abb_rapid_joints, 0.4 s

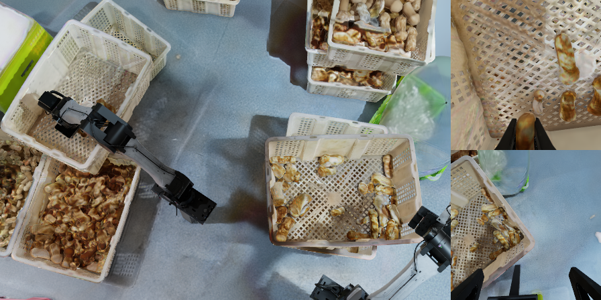R joints -13 77 98 -84 -5 -11, 279 -362 679, 46 -2 -89, -3 -100 1, 94. L joints 90 138 96 -38 0 1, -1 792 315, 0 18 -98, 100 -2 0, 19. Camera -241 -17 2209, 24 16 -96, 56 -83 0
T_ROB_R: MoveAbsJ [-13.4,77.5,98.0,-83.5,-4.9,-10.9], vmax, fine, tool0;
T_ROB_R: g_MoveTo 94.4;
T_ROB_L: MoveAbsJ [90.4,137.6,95.6,-37.5,0.3,0.9], vmax, fine, tool0;
T_ROB_L: g_MoveTo 19.4;

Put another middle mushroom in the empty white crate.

T_ROB_R: g_MoveTo 94.6;
T_ROB_L: MoveAbsJ [91.6,146.2,101.0,-32.1,0.5,-0.5], vmax, fine, tool0;
T_ROB_L: g_MoveTo 17.3;
